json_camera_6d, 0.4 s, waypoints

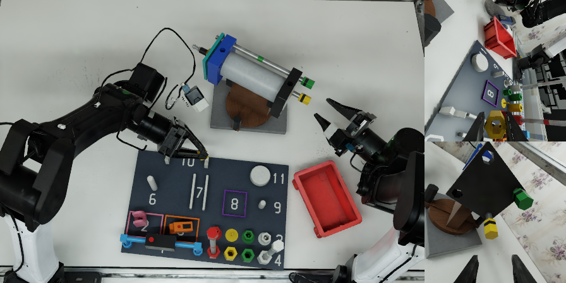R 244 -67 954, -70 -66 29, 52 -74 -43, 35. L -23 22 941, 86 46 24, 13 26 -96, 21. Camera 990, 1 -34 -94
{"right": {"position": [0.244, -0.067, 0.954], "rotation": [-0.493, 0.146, -0.858, 0.520, -0.741, -0.425], "gripper": 0.035}, "left": {"position": [-0.023, 0.022, 0.941], "rotation": [0.501, -0.850, -0.162, 0.127, 0.258, -0.958], "gripper": 0.021}}

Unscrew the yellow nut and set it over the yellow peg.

{"right": {"position": [0.233, -0.063, 0.945], "rotation": [-0.346, -0.047, -0.937, 0.632, -0.750, -0.195], "gripper": 0.040}, "left": {"position": [-0.003, 0.072, 0.936], "rotation": [0.606, -0.701, -0.375, -0.005, 0.469, -0.883], "gripper": 0.000}}
